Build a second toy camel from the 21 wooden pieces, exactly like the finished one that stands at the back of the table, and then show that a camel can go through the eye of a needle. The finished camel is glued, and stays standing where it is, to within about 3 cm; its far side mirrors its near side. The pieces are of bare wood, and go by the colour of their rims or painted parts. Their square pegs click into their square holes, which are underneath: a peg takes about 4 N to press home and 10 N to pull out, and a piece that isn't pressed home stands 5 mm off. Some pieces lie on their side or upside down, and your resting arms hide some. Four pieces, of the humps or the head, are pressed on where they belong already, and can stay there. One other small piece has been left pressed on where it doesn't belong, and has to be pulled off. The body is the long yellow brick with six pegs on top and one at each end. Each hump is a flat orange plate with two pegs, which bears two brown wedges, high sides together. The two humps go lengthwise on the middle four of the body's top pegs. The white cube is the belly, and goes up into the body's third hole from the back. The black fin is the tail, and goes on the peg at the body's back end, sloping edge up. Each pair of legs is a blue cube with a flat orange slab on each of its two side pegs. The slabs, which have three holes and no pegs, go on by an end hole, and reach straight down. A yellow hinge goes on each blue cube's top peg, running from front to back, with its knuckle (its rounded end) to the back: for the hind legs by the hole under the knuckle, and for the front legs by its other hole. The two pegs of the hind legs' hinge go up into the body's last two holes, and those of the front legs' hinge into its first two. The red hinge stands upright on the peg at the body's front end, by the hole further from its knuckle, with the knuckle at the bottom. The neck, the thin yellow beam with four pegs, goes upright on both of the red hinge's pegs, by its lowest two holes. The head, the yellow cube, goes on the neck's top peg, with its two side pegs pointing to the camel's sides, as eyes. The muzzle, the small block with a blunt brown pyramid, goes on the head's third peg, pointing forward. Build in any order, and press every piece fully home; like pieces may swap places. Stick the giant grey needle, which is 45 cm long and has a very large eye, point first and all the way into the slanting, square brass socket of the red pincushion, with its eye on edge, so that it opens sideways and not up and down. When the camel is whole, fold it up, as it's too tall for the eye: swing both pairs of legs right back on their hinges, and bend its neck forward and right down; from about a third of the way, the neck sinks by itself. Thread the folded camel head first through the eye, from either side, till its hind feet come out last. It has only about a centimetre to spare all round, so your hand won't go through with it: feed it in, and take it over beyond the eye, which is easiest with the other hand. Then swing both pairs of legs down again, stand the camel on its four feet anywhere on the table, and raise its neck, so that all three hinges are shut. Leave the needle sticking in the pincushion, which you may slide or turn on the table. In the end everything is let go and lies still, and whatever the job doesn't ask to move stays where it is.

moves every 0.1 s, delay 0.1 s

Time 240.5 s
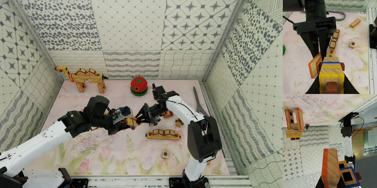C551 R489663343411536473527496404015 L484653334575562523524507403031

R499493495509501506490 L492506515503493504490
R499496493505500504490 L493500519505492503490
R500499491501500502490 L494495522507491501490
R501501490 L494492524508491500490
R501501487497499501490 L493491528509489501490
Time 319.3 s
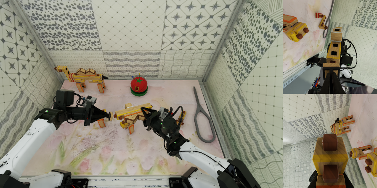C551 R498655355435505576486597482031 L458646342592535515531408524005

L500495500
L500496499
hold
hold
hold
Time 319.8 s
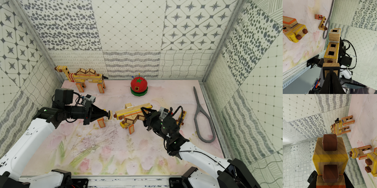C551 R498655355435505576486597482031 L458644343592536517532408524005

hold
hold
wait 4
L502501501
L504502502
L506503503
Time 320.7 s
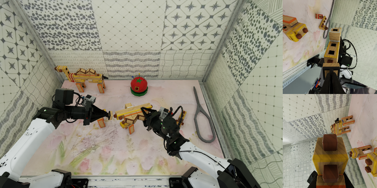C551 R498655355435505576486597482031 L459644342592537516533409524005

L507503505
R498500498 L506504506
R496499497500498501490 L504505507499498500496
R496496497 L503507505
R497493498502498502490 L502509503497498500496
